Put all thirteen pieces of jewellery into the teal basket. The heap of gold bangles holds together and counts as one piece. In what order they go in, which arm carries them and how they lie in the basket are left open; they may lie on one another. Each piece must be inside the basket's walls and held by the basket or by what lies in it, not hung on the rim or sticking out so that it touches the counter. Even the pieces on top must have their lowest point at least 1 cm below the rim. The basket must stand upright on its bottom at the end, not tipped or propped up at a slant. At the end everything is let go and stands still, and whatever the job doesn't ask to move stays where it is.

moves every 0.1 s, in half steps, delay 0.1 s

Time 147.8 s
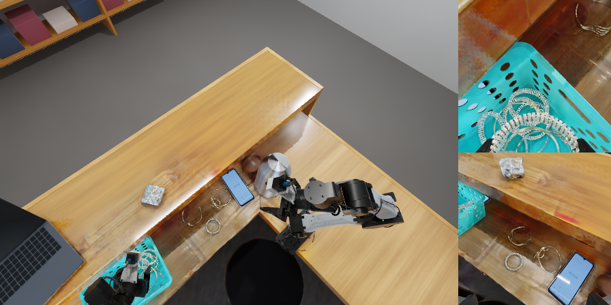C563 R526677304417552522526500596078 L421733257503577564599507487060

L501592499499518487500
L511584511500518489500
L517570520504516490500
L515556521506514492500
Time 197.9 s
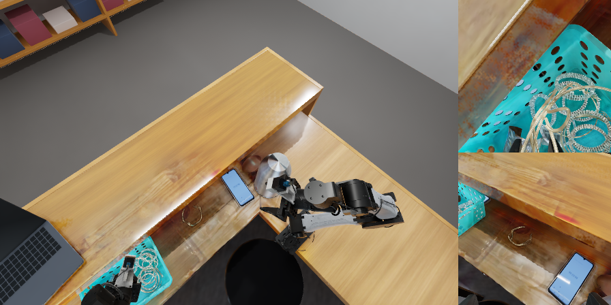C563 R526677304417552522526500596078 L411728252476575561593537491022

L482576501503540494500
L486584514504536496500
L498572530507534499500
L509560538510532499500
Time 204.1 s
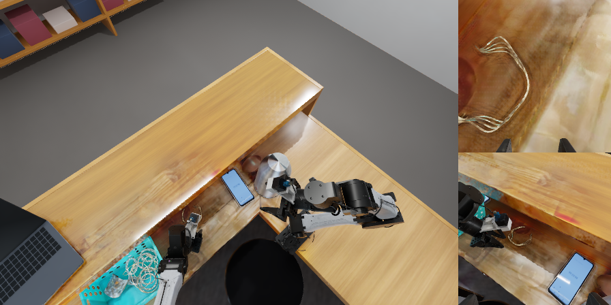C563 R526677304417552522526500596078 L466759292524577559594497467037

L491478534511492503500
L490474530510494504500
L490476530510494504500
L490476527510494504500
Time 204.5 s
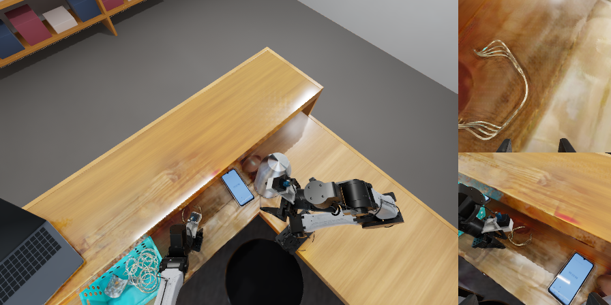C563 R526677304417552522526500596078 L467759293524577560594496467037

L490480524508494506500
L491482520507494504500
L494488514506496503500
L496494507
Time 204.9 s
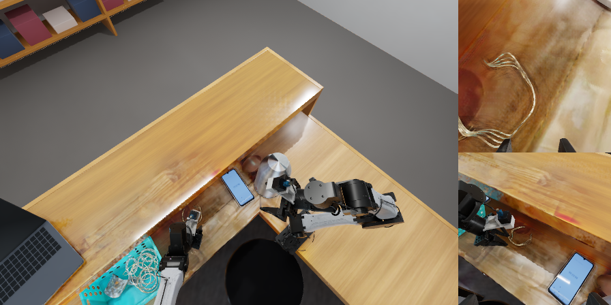C563 R526677304417552522526500596078 L466757296521575563595499469037

hold
hold
hold
hold
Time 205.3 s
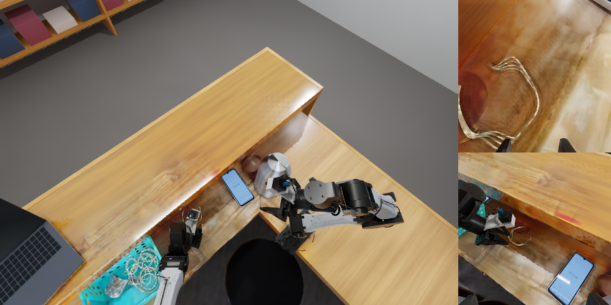C563 R526677304417552522526500596078 L465756297520575563595500470037

L507516513496506501500
L514534528493510501500
L519548537491514503500
L524554536491516503500
L524546530496514501500
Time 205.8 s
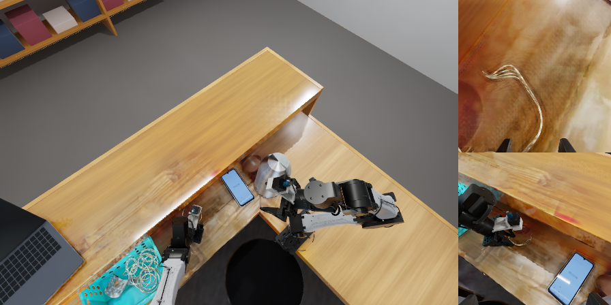C563 R526677304417552522526500596078 L466762302521577560595499468037

L521536530500510500500
L517524523503508500500
L515518516503506500500
L511514509
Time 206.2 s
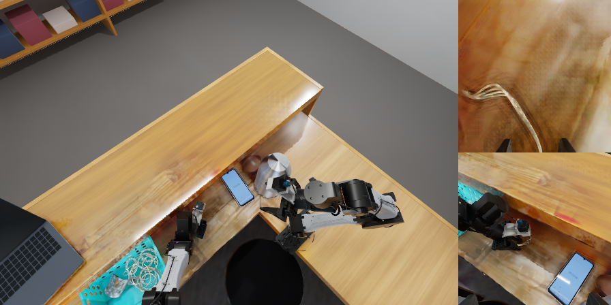C563 R526677304417552522526500596078 L468768306522578558594499465037

L510512504
L506510500497504500495
L503508497497504500495
L503508494497504500490
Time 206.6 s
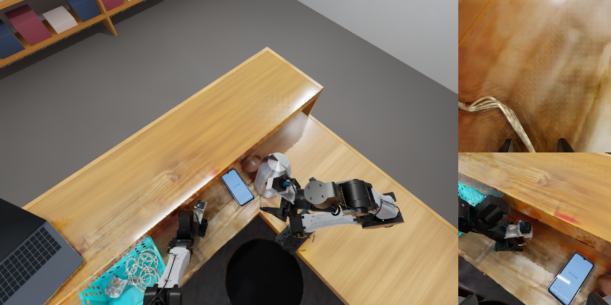C563 R526677304417552522526500596078 L469769308523577559593500464034

L503508494497504500490
L504508493497504500490
L504508493497504500490
L503506494497504500490
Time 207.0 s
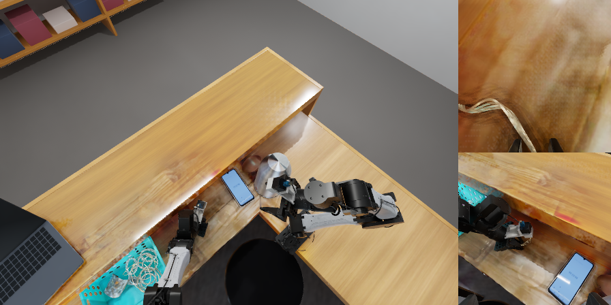C563 R526677304417552522526500596078 L469769308523577559593500464020

L503506494497502500491
L503504494497502500493
L503504494497502500494
L503504494497500500495
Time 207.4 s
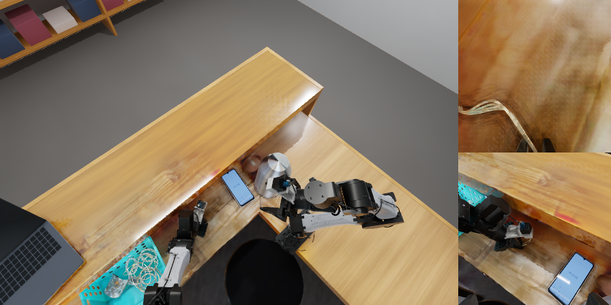C563 R526677304417552522526500596078 L469769308523577559593500463013

L503504494499500499495
L499482490499500499505
L496458484
L488442462
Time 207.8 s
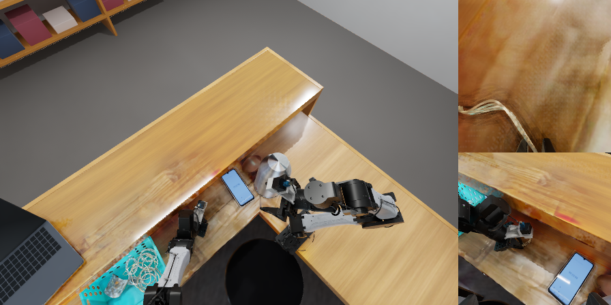C563 R526677304417552522526500596078 L470769308523578558593500463012

L478426443
L481434457
L482456476
L489480491
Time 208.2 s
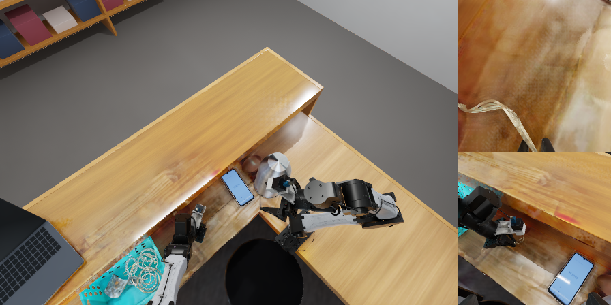C563 R526677304417552522526500596078 L469761302525578557592499462011

L490492493
L490490496
L490486498
L493482501
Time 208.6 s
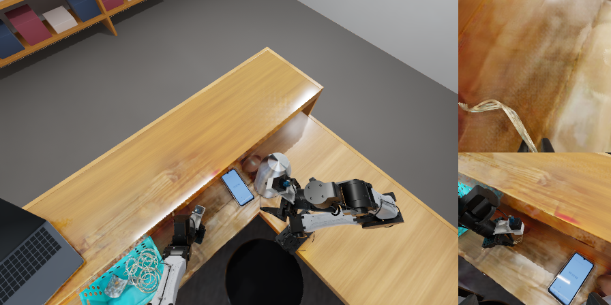C563 R526677304417552522526500596078 L468762300524579556593498462011

L496482504
L499490504
hold
hold
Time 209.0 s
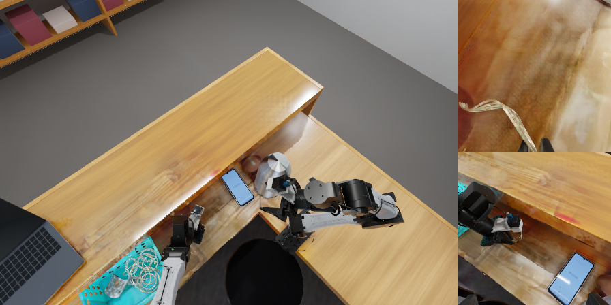C563 R526677304417552522526500596078 L468760300524578558593499462011

hold
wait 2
L493474476500498503500
L487448449499494504500
L477420419496492507500
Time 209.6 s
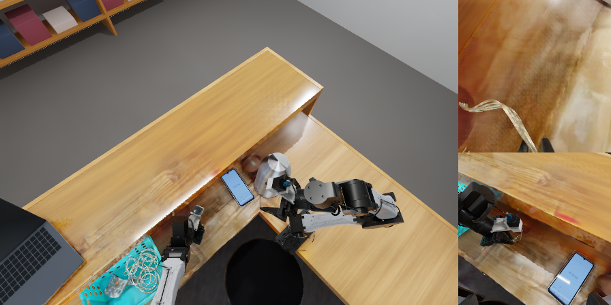C563 R526677304417552522526500596078 L467759299524578558593499463011

L469406405494488508500
L460416393489486508500
L454436381481486510500
L442452378477486508500
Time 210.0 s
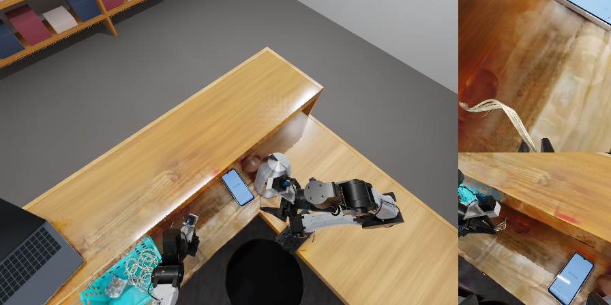C563 R526677304417552522526500596078 L463739287520575564594503467011

L432458376474486508500
L431476389477488505500
L438486404480494503500
L446490419483498500500
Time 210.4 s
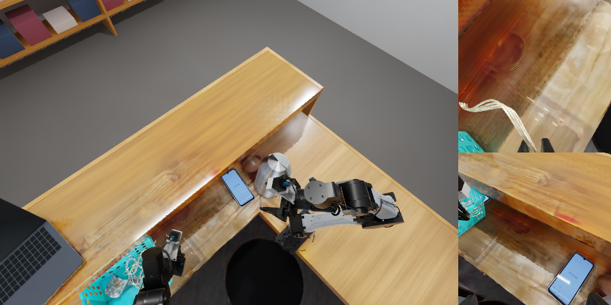C563 R526677304417552522526500596078 L451731271510579561597505476011

L471494444487504498500
L471496450492506497500
L464494449494506497500
L446494441
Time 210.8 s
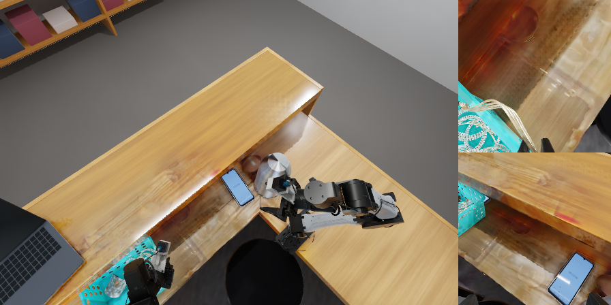C563 R526677304417552522526500596078 L442731261508582557598504479011

L468494456497506497500
L476514464496510496500
L475530469496510493500
L461546466496506493500
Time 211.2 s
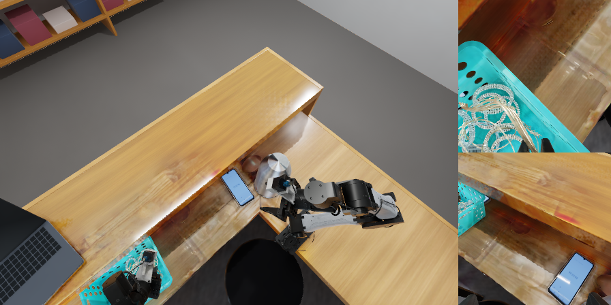C563 R526677304417552522526500596078 L433731255506582557598505482011

L472564480493508490500
L489566500494512491500
L497554514499512493500
L496542518501508496500
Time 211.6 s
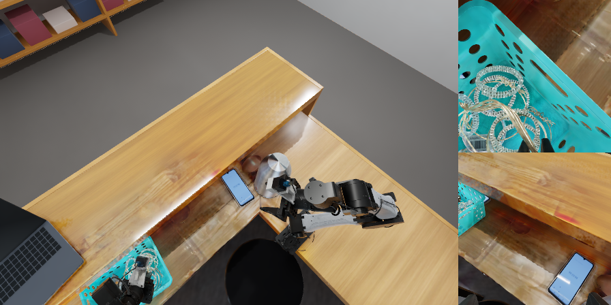C563 R526677304417552522526500596078 L427741251509584554598501481011

L497526514503504497500
L500522514
L504522513500504494500
L507524513499504493500
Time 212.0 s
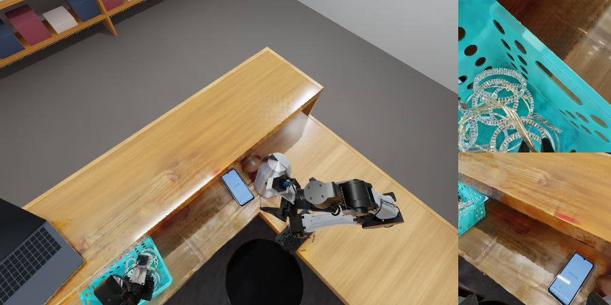C563 R526677304417552522526500596078 L426745253509583555598503480011

L508524511499504493500
L511522509499502493500
L513520510499502493500
L514522512497502491500
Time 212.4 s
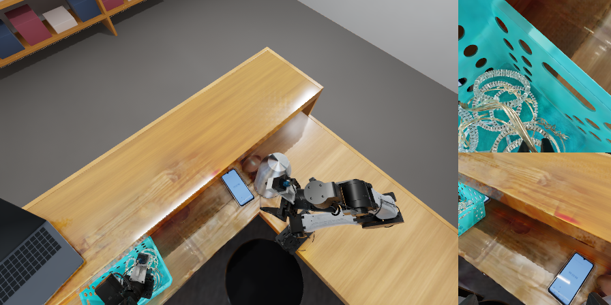C563 R526677304417552522526500596078 L425748254509583555598503480011

L515518510497502491500
L514514506497502491524
L514510503497500491524
L513510502496500490515
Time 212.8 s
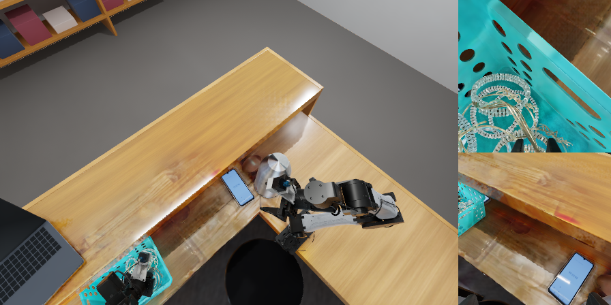C563 R526677304417552522526500596078 L425749255509583555598503479026

L514510500496500490500
L516512499496500490500
L516508499494500491500
L511506497496500493500
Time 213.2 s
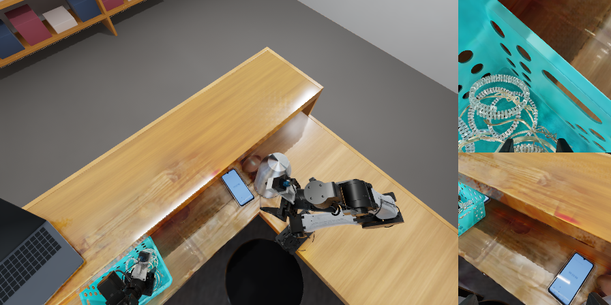C563 R526677304417552522526500596078 L425750256510583555598502479033

L507504496497500494500
L504502496
hold
hold
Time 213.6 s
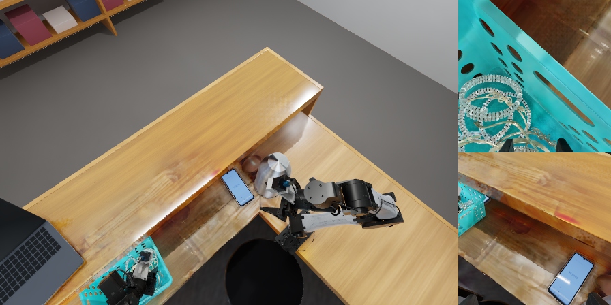C563 R526677304417552522526500596078 L427750256513583554598499478033

hold
hold
hold
L487472490500504500500
L476448476499508499500
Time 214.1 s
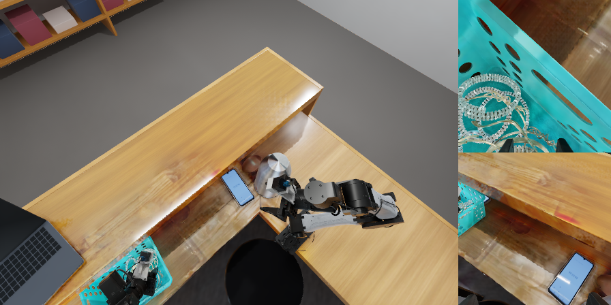C563 R526677304417552522526500596078 L427751255514583553598498478033

L457418458504512499500
L448404444508518500500
L454412424511524497500
L464420415511528495500
